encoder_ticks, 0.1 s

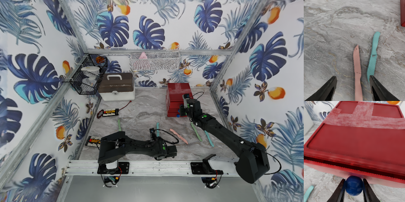R joints 27 72 52 -14 13 7, 364 -167 198, 82 15 -55, 20 -98 3, 28. L joints -81 100 60 -55 -47 -99, 164 48 75, 71 17 -68, 26 -97 3, 59. Camera -127 56 862, 63 0 -77, 0 -100 0
2351,2869,2639,1889,2194,2128,28,1127,3181,2735,1427,1518,924,59

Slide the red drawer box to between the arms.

2400,2915,2681,1894,2245,2186,0,1070,3255,2831,1283,1577,793,56
